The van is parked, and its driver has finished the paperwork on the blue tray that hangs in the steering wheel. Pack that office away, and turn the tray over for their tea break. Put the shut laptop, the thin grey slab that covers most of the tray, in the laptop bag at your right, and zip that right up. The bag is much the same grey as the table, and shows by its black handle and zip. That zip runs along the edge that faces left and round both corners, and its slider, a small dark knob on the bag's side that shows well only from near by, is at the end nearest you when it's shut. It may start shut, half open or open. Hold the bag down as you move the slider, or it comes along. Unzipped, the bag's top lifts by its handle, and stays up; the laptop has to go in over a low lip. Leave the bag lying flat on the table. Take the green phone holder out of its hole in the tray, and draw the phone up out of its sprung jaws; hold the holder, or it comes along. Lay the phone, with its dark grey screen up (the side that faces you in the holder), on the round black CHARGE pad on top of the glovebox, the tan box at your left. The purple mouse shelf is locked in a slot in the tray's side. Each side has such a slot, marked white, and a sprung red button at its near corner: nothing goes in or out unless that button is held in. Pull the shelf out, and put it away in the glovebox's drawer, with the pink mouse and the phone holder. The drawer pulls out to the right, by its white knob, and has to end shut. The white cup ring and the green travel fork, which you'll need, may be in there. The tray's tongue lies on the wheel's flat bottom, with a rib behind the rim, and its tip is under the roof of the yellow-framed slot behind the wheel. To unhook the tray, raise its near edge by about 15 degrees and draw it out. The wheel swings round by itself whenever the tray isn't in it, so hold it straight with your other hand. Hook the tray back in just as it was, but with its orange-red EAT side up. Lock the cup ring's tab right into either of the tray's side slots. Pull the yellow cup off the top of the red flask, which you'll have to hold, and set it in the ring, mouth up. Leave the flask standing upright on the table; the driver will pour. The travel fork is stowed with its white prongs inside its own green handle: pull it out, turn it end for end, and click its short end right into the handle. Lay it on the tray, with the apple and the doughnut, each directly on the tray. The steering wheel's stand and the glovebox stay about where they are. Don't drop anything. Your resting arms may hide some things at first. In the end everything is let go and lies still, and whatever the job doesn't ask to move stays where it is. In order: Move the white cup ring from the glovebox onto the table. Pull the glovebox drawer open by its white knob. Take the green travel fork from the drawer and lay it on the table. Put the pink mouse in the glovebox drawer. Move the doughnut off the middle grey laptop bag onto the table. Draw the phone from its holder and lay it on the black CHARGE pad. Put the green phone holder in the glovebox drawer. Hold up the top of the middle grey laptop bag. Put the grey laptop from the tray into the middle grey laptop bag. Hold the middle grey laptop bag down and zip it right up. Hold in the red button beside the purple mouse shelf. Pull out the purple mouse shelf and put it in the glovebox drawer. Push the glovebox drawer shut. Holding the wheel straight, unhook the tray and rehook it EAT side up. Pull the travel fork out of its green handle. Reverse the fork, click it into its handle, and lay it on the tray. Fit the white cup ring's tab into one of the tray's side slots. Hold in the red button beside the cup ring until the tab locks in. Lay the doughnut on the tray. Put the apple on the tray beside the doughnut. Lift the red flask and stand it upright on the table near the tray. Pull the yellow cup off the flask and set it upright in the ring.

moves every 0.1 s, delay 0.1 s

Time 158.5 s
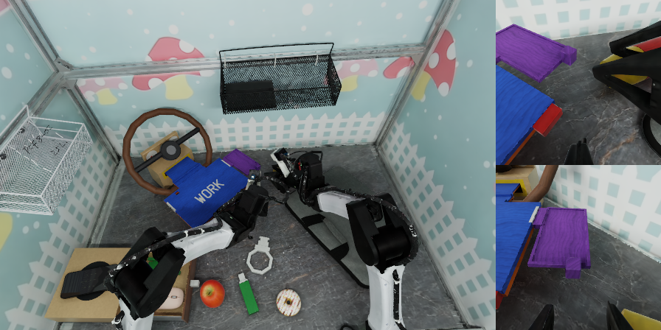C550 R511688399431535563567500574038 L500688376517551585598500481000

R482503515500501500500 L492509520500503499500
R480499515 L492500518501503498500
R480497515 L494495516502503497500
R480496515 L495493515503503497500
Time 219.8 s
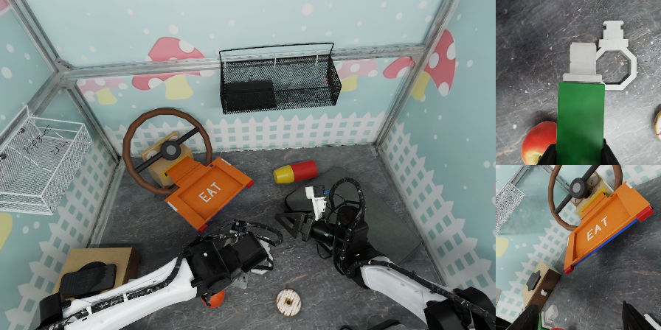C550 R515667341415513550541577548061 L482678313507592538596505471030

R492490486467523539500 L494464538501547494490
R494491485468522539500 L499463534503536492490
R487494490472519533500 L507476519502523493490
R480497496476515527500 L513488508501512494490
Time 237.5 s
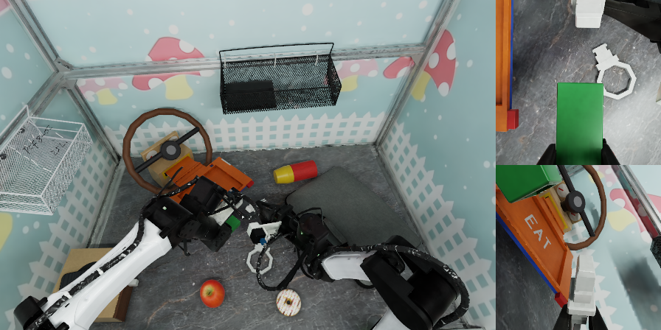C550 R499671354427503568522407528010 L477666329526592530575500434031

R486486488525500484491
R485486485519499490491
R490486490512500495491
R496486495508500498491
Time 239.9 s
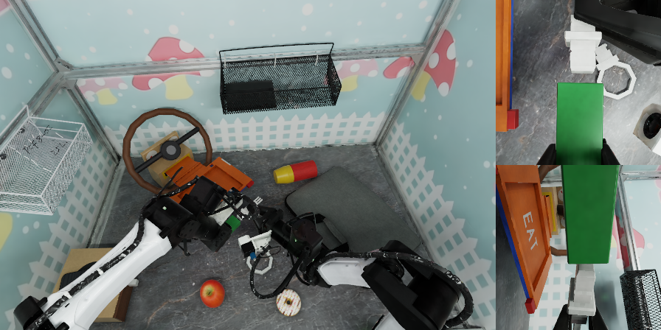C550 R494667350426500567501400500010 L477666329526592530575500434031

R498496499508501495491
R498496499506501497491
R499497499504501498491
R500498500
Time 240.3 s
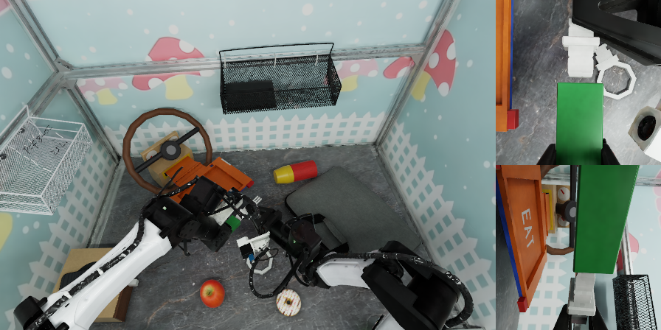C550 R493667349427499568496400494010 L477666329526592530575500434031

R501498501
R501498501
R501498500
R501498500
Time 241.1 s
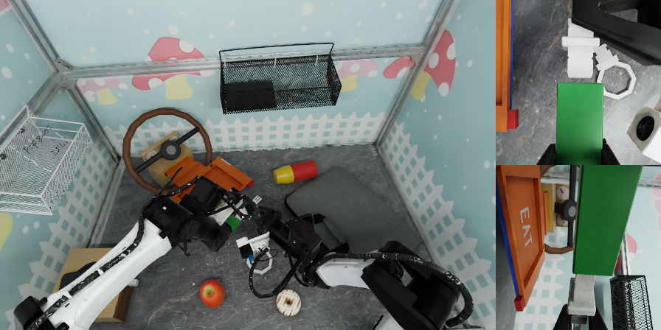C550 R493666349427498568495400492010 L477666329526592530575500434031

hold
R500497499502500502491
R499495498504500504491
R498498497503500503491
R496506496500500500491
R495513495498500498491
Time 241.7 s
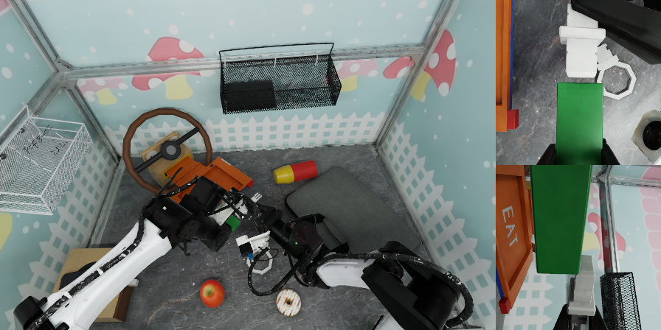C550 R493661349427491568500401487010 L477666329526592530575500434031

R494516494497499497491
R496516496497500497491
R498516498497500497491
R499516499497500497491
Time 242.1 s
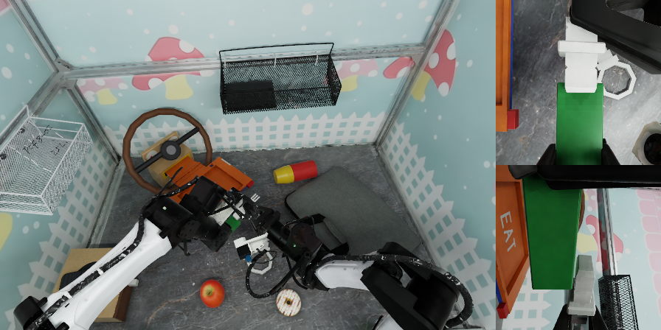C550 R492661347427491568500401487010 L477666329526592530575500434031

R499516500497500497492
R499516500497500497492
R499516500497500497492
R499515499497500497491
R500514499497500497492
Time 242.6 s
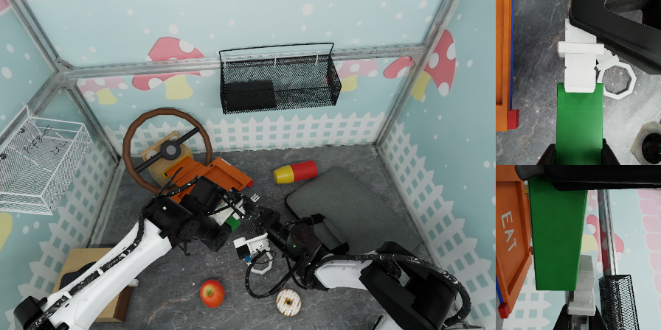C550 R492662348427491568500401487010 L477666329526592530575500434031

R500513499497500497491
R500513499497499497491
R500513499497499497492
R500512500497500497492
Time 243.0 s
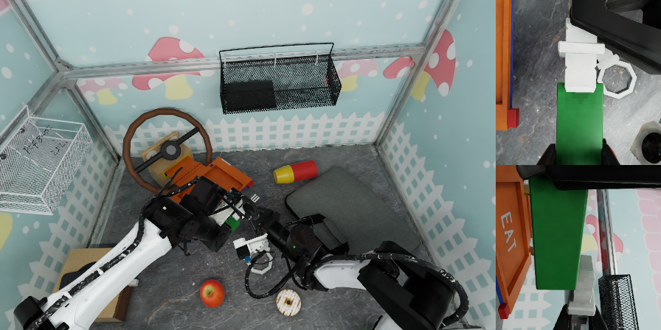C550 R491662347427490568501401487010 L477666329526592530575500434031

R500512500497500496491
R500511500497500496492
R500511500497500497492 L501499502
R500511500497500497492 L501499502
R500510500497500497492 L501499502
R500510501497500497492 L501499502
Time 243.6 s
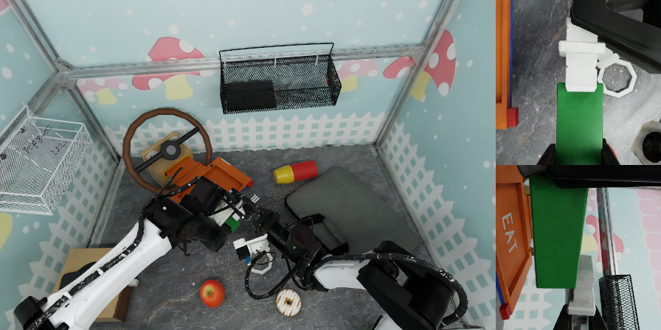C550 R491662347427490568501401487010 L477667328526592530575500434031

R500510501498500497492 L501499502
R500508500498500497492 L501499502
R500508500498500497492 L502498502
R500507500498500497492 L502498502
R500507500 L501498502
R500505500 L501497502
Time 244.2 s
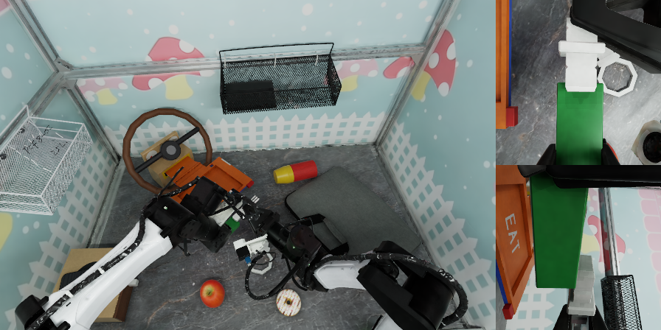C550 R491663347427492568501401488010 L477667328525592529575500434031

R500505500 L501496502
R500504500 L502496502
R500504500 L502496502
R500504500 L502496502
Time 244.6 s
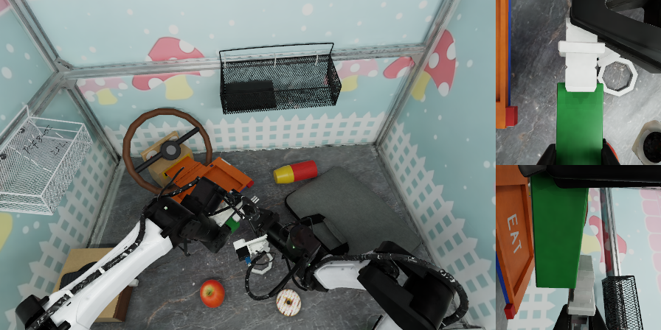C550 R491663347427492568500401489010 L477667328525592529575500434031

R500504500 L502496502
R500504500 L501496503
R500503501 L501496503
R500504501 L501496502
R500504501 L502496502
R500504500 L502496502
R500504500 L501496502
R501504502500499499492 L501496502
R503505504 L501496502
R505506507 L502496502
R508507510500500498492 L501497502
R506508509 L500497501
R505509507 L499498499
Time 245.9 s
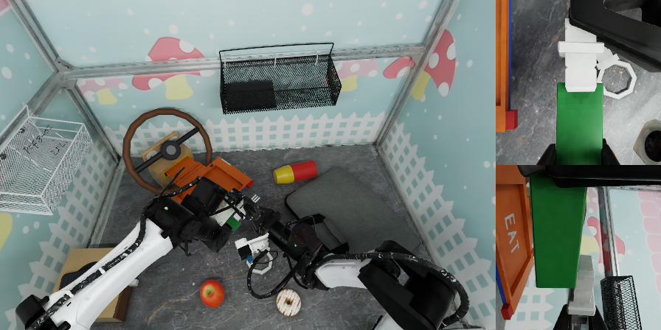C550 R492663348426491566501401488010 L478667329526592530575501434031

R504510506498502497492 L499499498
R504510507498502497492 L499499498
R504510507498502497492 L498499498
R504510507498502497492 L499499498
R504510507498502497492 L499499498
R504510507498502497492 L499499498
R504510507498502497492 L499499498
R504510507498502497492 L499499499
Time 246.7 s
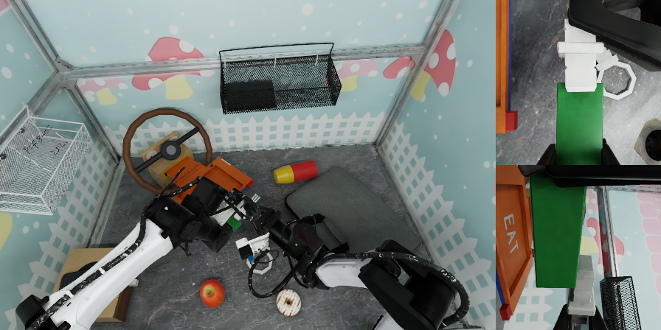C550 R492663348425491566501401487010 L478667329526592530575501433031

R504510507498503497492
R504510507498503497492
R504510507498503497492
R505507507498503497492
R505504507497503496492
R507502509498503497492
R508499511499503498492
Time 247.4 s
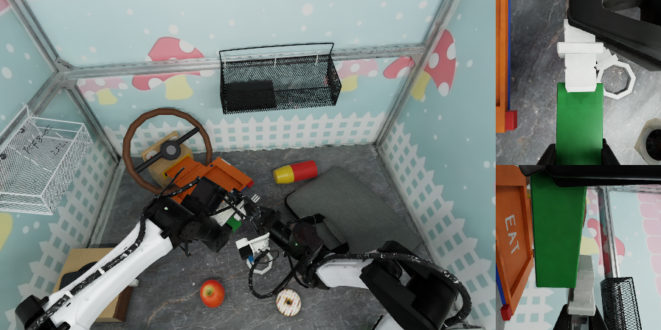C550 R492662347425492565500401488010 L478667329526592530575500433031

R507502511500503499492
R507505510500504499492
R502504505 L500502500
R497475501508501509492 L496521494494500505490
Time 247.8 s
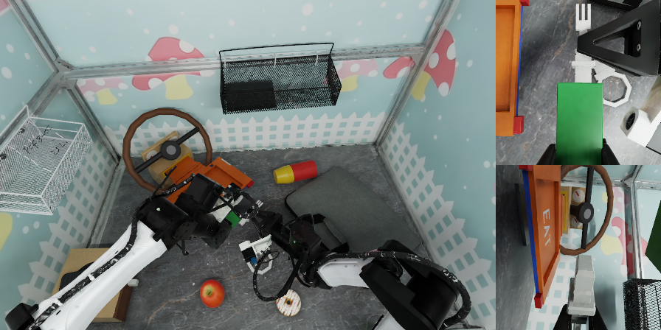C550 R495675348426510567487401500010 L479659330532587537575501434031

R494450503514501515492 L494534491489500508490
R494442504516501517492 L494534491489500508490
R494441504516500518492 L494527492491500506490
R495441505516500518492 L495515493494500504490
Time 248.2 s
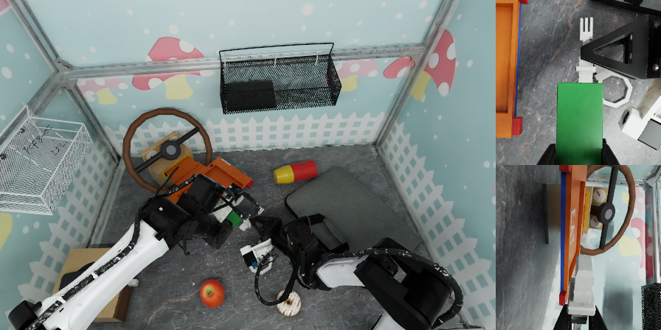C550 R495681348427516567482402504010 L479664330529590534575501434031

R495440505516500518492 L497504495
R495439505516500518492 L499500498
R495439505516500518492
R495441504515500518492
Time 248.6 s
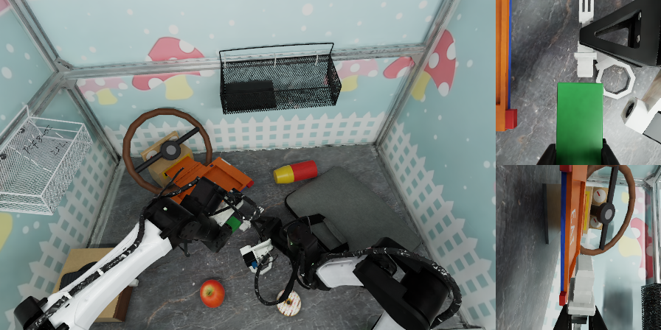C550 R495680348427515567483402503010 L478666328526592530575500434031

R496446503514500516492 L501498501
R498454501512500514492
R500463500510500511492 L501498501
R500471500508500509492 L501498501
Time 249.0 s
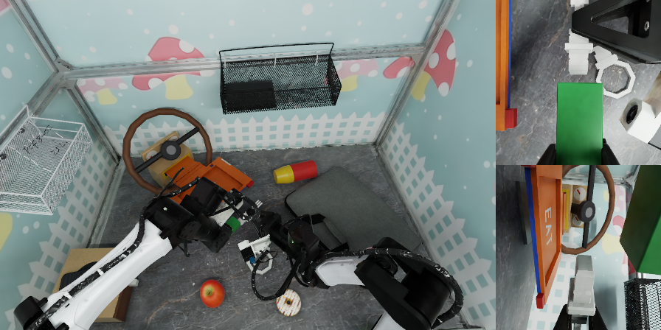C550 R494672350427504568491401496010 L478667328526592530575500434031

R500479499506500507492 L501498501
R500486500504500504492 L501498501
R500492500502500502492 L501498501
R500497500 L501498501
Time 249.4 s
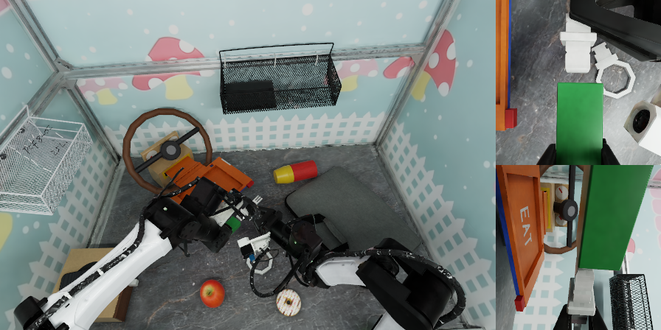C550 R494667350427496568497400491010 L478667328526592530575500434031

L501498501
hold
R500502500
R500502500
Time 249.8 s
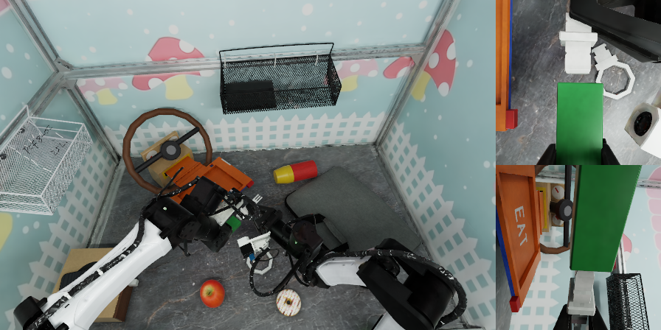C550 R494666350427495568497401490010 L478666329526592530575500434031

R500502500
R500502500
R500503500
R500503500
R500503500
R500503499
R500503498
R499503497
R499502496
R500502497
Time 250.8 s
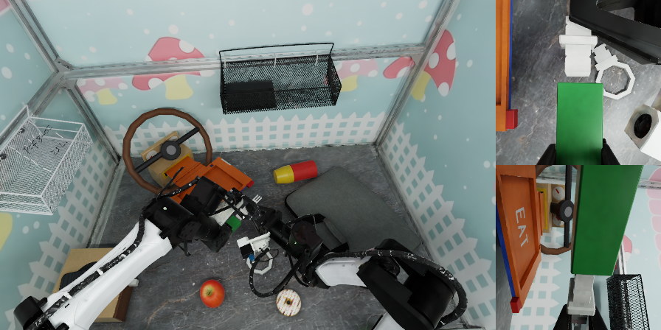C550 R493666349426495568497401490010 L478666329526592530575500434031

R501502498
R502503499
R502504499
R502504499
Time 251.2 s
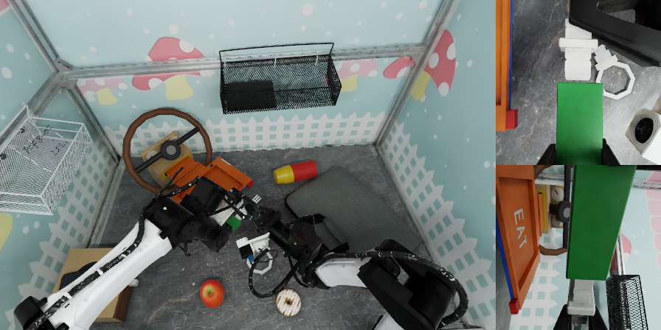C550 R493665349427495568497401490010 L478666329526592530575500434031

R501504499
R501504499
R501504499
R501504499
R501504499
R501502499
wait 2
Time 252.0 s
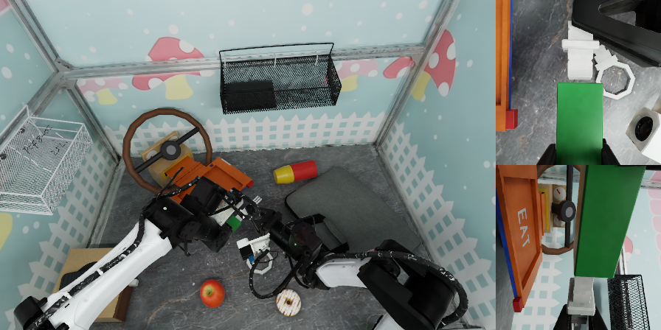C550 R493666349427496568497401490010 L478666329526592530575500434031

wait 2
R499499499501501500492
R498499498
R497498496
R497498496
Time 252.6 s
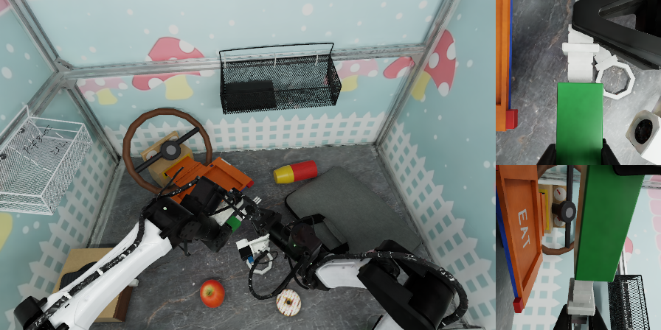C550 R493666348427496568497401491010 L478666329526592530575500434031

R497498497
R497498497
R498498498
R498498498
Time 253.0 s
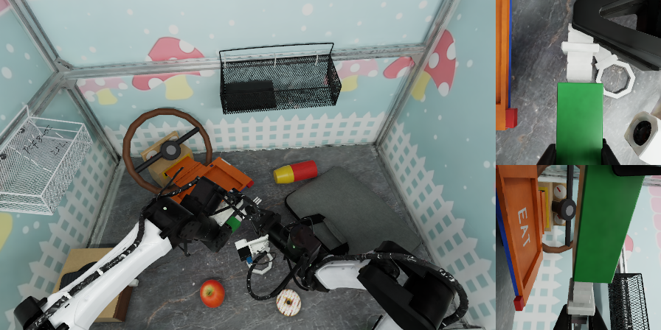C550 R493666348428496570497400491010 L478666328526592530575500434031

R497498497
R497498497
R498498498
R498498498
R498499499
hold
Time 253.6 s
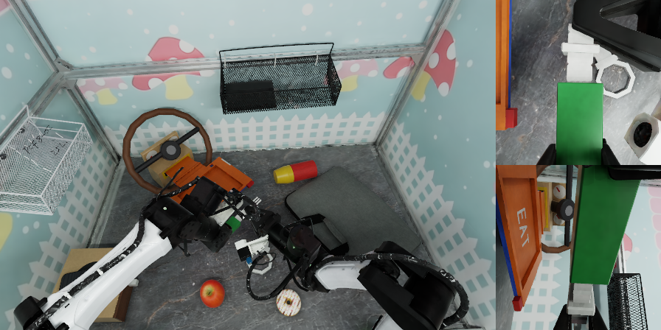C550 R493666348428496569496401490010 L478666328526592530575500434031

hold
R497499498499498502492
R496499497498497503492
R496500497497497503492
R496501497497497503492
R496501497497497503492
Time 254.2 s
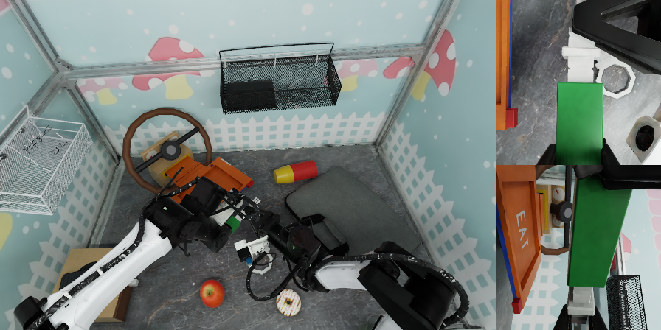C550 R492666347427495569497401490010 L478666328526592530575500434031

R496501497497497503492
R496501497498497503492
R496501497498497502492
R496501497498497502492
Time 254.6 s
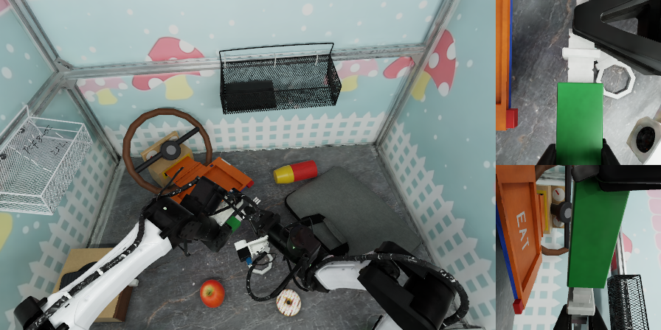C550 R492666347427495569498400491010 L478666329526592530575500434031

R496501497498497502492
R496500498499498502492
R497500498
R498500499
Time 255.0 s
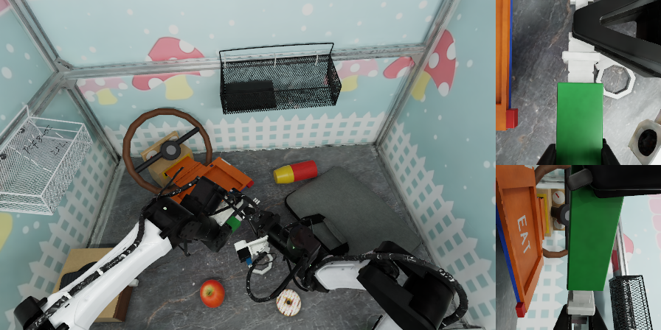C550 R492666347426495568500400493010 L478666329526592530575500434031

hold
hold
hold
hold
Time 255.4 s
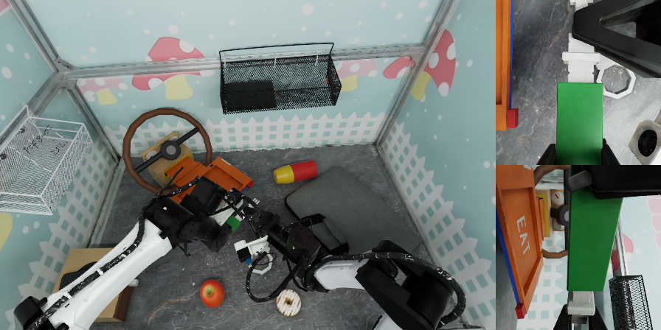C550 R491666347426495567501400493010 L477666329526592530575500434031

R496499496 L501499502501501499490
R494499494500499499492 L502498503502501499490
R492499491499498499492 L503497504503501498490
R491498489 L505497506503501498490
R489498487500497500492 L505496506504501497490
R489497486500496500492 L506495507504501497490
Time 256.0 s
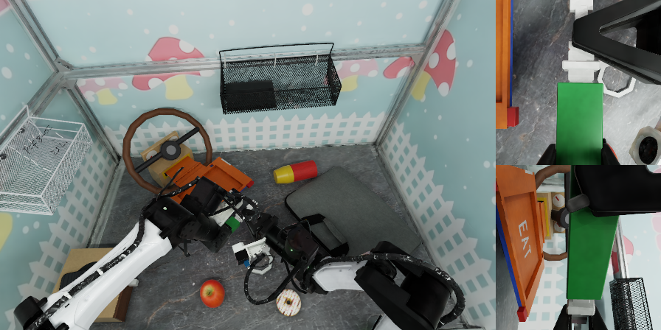C550 R490666345426495567501400493010 L477666328525592530575501434031

R493497492 L506495507504500497490
R494497493 L506495507504500497490
R495497493 L506495507504500497490
R494497493500497499492 L505495507504500497490
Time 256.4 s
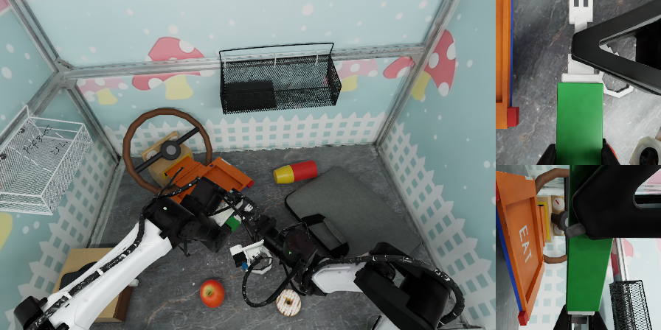C550 R489666344426495567501400494010 L477666328525592530575501434031

R495497493500497499492 L505495507504500497490
R495497494500497499492 L505496507504500497490
R495497494500497499492 L506496507504500497490
R495498494500497499492 L505496507504500497490
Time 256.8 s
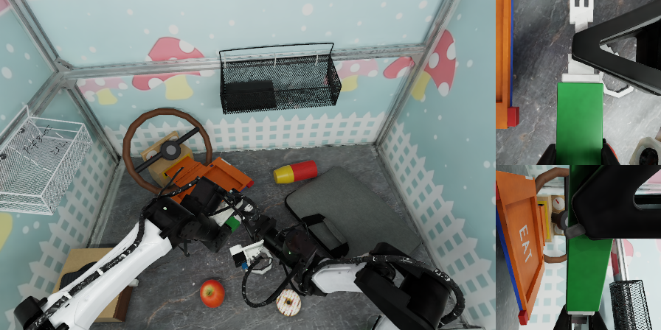C550 R489666344426495567501400494010 L477666328525592530575501434031

R495498494500497500492 L505496507503500497490
R495498494501496500492 L505496507503500497490
R495498494501496500492 L505496506503501497490
R495498494501496500492 L506496506503501497490
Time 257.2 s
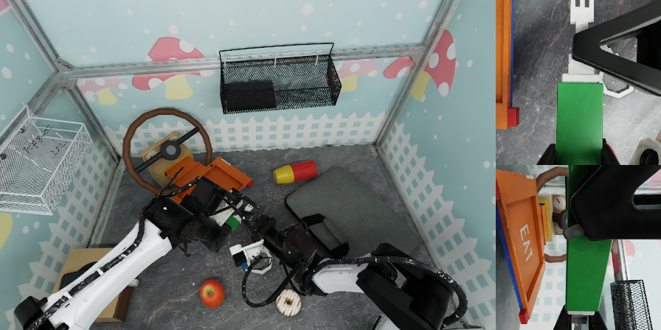C550 R489666344426496567500400494010 L477666329525592530575501434031

R495498494501497500492 L506496506503501497490
R495498494501496500492 L506496506503501497490
R495498494501497500492 L506496506503501497490
R498499498501498500536 L501498501501500499490
R502499502500500500536 L496501496499500501490
R507500500500500500525 L496501495499500501490
R520498506501506501500 L491506488495500503490
R536509504496509500500 L487510483492500505490
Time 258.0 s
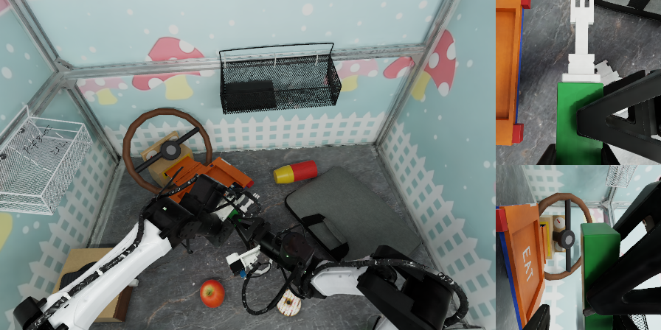C550 R484665338419495559501400494044 L480663333530588537576502435031

R548520498491510498500 L485512479490500507490
R555528503474511501500 L484514477489500507490
R557534512458512503500 L483514477489500507490
R557533527444514507500 L484514477489501507490
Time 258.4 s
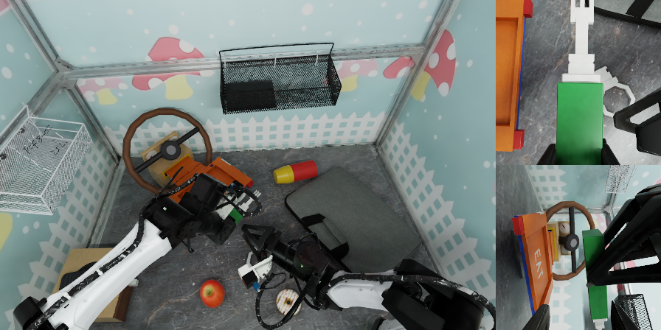C550 R492666330417499556503400504044 L481663334532587539576502434031

R555536534435514509500 L485514477490502507490
R552539536429513509500 L482514485490503507490
R549533535428512511500 L480514495492505505490
R549525534429512512500 L470517515492506504490
